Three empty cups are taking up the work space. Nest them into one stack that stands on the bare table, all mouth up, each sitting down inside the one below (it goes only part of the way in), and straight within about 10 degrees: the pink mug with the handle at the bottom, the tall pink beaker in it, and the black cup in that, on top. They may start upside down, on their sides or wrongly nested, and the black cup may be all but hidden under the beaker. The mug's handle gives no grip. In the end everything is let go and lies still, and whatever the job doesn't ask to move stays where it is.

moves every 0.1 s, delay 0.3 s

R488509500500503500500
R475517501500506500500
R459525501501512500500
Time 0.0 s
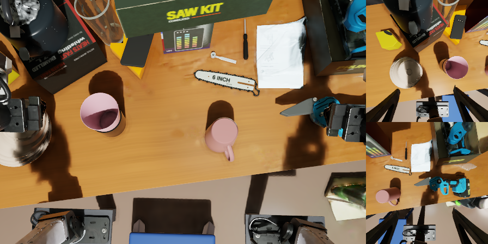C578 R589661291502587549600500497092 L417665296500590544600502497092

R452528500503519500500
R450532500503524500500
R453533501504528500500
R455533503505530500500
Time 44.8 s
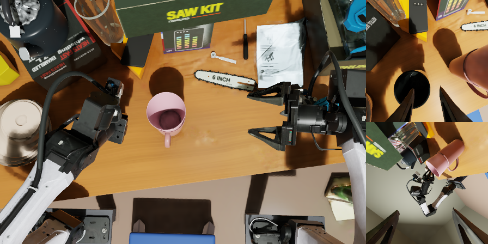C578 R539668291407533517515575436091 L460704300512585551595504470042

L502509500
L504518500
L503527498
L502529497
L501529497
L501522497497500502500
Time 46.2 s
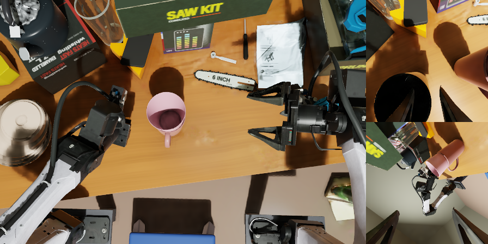C578 R539668291407533517515575436091 L460716301513584553595503470042

L502512497
L502509498
L502508498
L502507498
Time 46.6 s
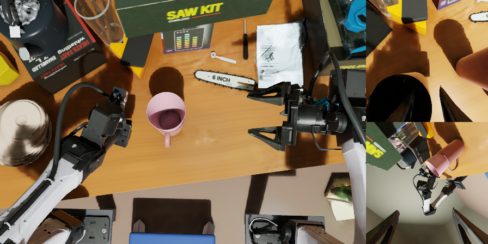C578 R539668291407533517515575436091 L460719301513584552595503470042

L502507498
L502506498
L501503499
hold
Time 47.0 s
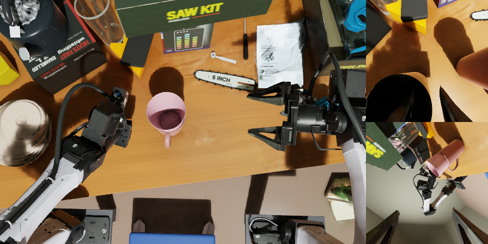C578 R539668291407533517515575436091 L461720301513585552595504470042

hold
hold
L500500500501500500460
L500500500500500500460
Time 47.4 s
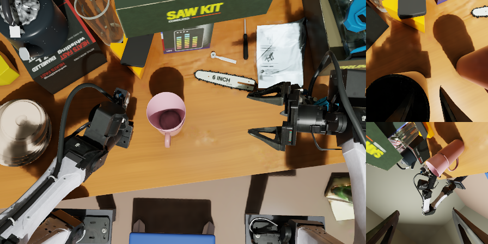C578 R539668291407533517515575436091 L461721300513585551595504470042

L500501499500500500483
L500502498499500500490
L499502498499500500490
L499502498499500500490
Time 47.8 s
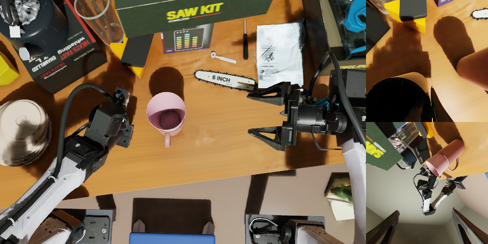C578 R539668291407533517515575436091 L461721301512585552595504471011

L499502498
L499502499
L499486498
L499470498
L506444497501503499490
L515419500505507497490
L528400500511512493490
L534395496512516492490
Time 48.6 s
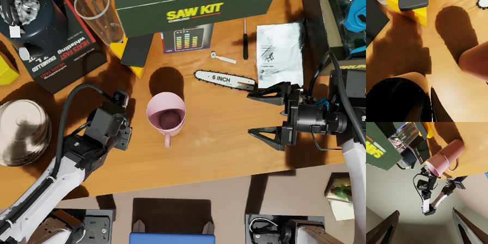C578 R539668291407533517515575436091 L459721298509588546595506471011

L534401488510519494490
L532406484508520495490
L533412486507521495490
L534419488506522495490
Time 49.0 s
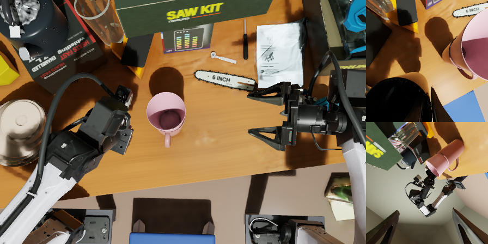C578 R539668291407533517515575436091 L465697291513590541591505460011

L539438496504525496490
L542451501504528497490
L547467510503532497490
L549477514502535498490
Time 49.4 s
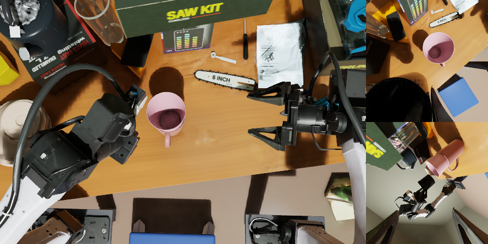C578 R539668291407533517515575436091 L474673285522590538581504442011

L539488512502530497490
L528494507503524496490
L515493501504515495490
L509490501506509494490
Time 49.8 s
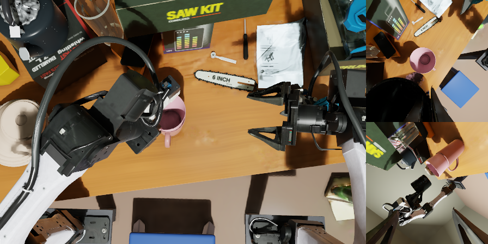C578 R539668291407533517515575436091 L488668289530592527562503422011

L505491500505506495490
L501490498503504496490
L501484497504504495490
L501483498504503495490
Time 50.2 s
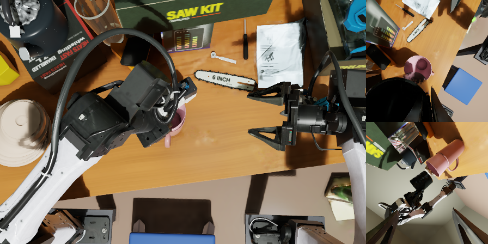C578 R539668291407533517515575436091 L493671290533592523552503414011

L501483498504503495490
L501483498504503495490
L501483498504502495490
L500484499504501496490
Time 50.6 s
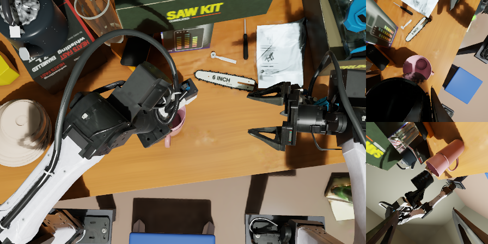C578 R539668291407533517515575436091 L493672290533592522551502414011

L500486500504501497490
L500490501503500498490
L500495501
L500498501
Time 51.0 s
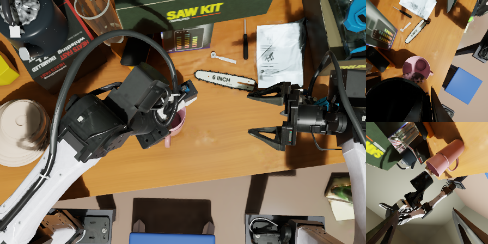C578 R539668291407533517515575436091 L494670289535591522549502413011

hold
hold
hold
hold
